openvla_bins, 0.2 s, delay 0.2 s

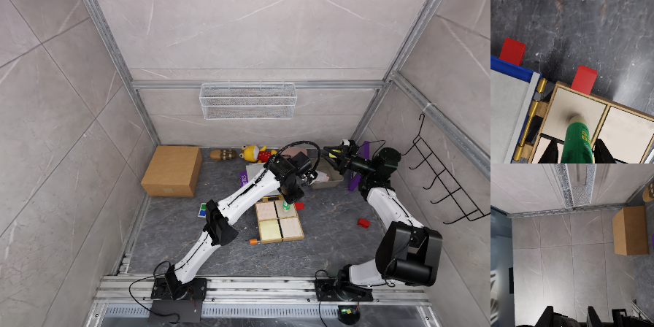R 298 -42 737, -87 -40 28, -8 69 72, 27. L 184 132 789, 31 49 81, 44 68 -58, 29. Camera 892, 0 -65 -76

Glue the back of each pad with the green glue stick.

128 128 128 128 128 128 0 129 143 124 128 127 128 0
